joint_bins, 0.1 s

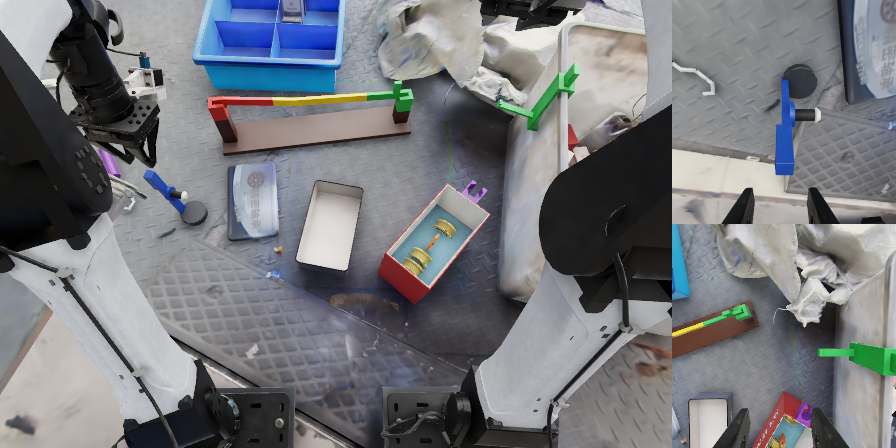R joints -4 116 126 -76 3 7, 463 -208 347, 40 -8 -91, -21 -98 -1, 40. L joints 18 130 114 -85 -6 29, 371 308 183, -21 4 -98, -19 -98 0, 34. Camera 56 4 659, 39 0 -92, -1 -100 0

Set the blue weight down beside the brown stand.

129 133 138 122 128 129 107 128 128 128 128 128 128 91
